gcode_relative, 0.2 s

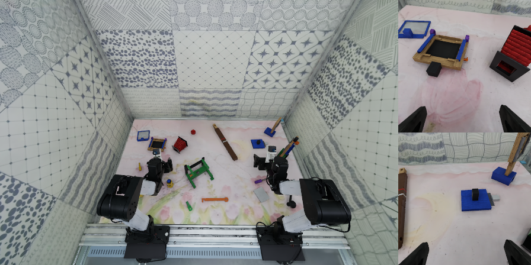R 386 -303 83, 91 3 -41, 2 -100 -3, 87. L 368 290 53, 86 7 -51, 11 -99 5, 87. Camera -95 65 906, 62 1 -78, 1 -100 0

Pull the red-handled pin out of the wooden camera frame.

T1 G91 G1 X-1.1 Y-5.2 Z-0.5 A3.1 B0.5 C-2.3 S87.4
